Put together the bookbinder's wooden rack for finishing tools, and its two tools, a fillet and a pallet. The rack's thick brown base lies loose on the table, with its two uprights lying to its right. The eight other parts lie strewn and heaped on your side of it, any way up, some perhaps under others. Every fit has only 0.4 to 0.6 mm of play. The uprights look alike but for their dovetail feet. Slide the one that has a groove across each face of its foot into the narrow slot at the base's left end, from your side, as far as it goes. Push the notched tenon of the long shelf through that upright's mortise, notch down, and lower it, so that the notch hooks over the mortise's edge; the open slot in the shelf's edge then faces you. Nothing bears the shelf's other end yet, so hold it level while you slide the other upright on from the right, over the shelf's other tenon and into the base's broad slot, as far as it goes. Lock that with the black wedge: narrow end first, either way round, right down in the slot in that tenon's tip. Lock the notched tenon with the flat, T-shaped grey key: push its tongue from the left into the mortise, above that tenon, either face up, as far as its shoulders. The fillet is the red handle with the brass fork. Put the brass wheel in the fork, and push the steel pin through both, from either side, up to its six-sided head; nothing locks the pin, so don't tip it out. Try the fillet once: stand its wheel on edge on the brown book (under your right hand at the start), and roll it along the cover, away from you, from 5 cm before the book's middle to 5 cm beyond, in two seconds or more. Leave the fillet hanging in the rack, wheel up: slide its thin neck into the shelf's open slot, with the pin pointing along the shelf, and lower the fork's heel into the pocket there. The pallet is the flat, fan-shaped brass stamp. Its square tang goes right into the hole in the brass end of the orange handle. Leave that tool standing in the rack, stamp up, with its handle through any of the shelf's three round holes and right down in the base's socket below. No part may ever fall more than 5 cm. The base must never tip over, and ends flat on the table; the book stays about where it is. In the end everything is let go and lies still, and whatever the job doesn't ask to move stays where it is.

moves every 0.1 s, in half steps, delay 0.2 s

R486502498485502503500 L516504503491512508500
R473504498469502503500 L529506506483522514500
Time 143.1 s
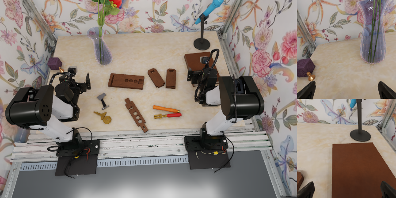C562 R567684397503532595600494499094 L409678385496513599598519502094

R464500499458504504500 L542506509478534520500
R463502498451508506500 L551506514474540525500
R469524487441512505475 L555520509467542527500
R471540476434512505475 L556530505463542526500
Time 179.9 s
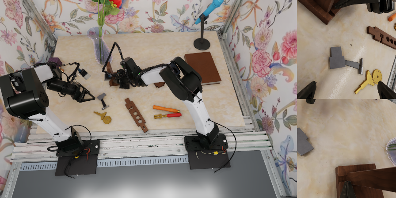C562 R451696384426561527501460592000 L427693357571570504552452429093

R573484441474502484500 L532478456512536495473
R591500441470504477500 L533480454511536496485
R597494440468504476500 L534480453511536496500
R597486437468504479500 L534480456511536496500
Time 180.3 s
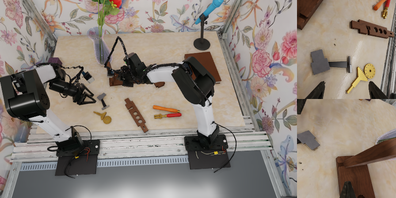C562 R460689381430565528504464593000 L431691352572569496537456418067

R594488435468504479500 L534482456511536496500
R596492432467504477500 L534486456511536496500
R597496430467506477500 L534486456511536496500
R599498429464506478500 L533486460511536496500
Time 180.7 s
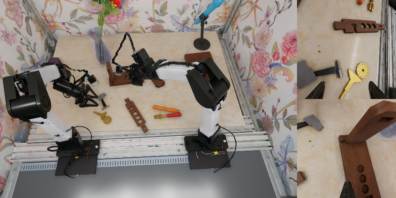C562 R473684379438573527507471595000 L437690347572568487520461410067

R600498427464506478500 L534488463510536498500
R600498427464506478500 L534490463510536498500
R598498426464504478500 L534490463510536498500
R598496423464504478500 L534492466510536498500
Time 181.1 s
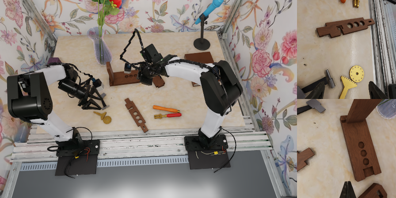C562 R487680376448581525513479597000 L442689343570568478502467406067

R597494422464504478500 L535492467510536498500
R594490422465502479500 L534494469511534499500
R593484424466502482500 L535494474511534499500
R592480428467502483500 L535496480513534497500
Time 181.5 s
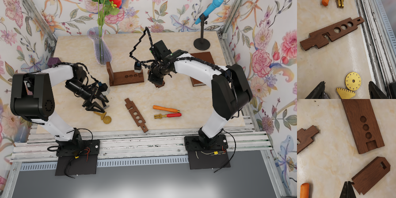C562 R502679372459589519520488597000 L449689339566568469484472405067

R587476430469502484500 L534498484514534499500
R558480434475496489500 L545502490517538498500
R529488441478492495500 L552506494518542497500
R506492445483488499500 L561512496521546497500
